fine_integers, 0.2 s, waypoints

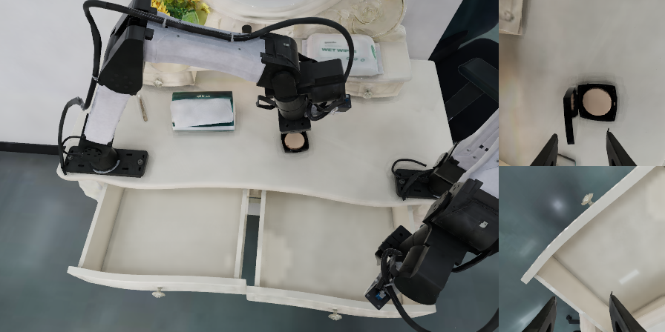R -222 -253 221, -9 8 -99, 68 73 0, 48. L 96 -57 257, 32 -19 -93, -94 -14 -30, 44. Camera -384 0 908, 47 6 -88, 9 -100 -1
-22153,-25274,22149,-11150,-28169,-684,4830,9643,-5728,25689,-22487,20071,-5742,4424

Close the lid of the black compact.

-22168,-25281,22136,-11143,-28177,-684,4764,10786,-5484,26170,-22445,19610,-6077,4358
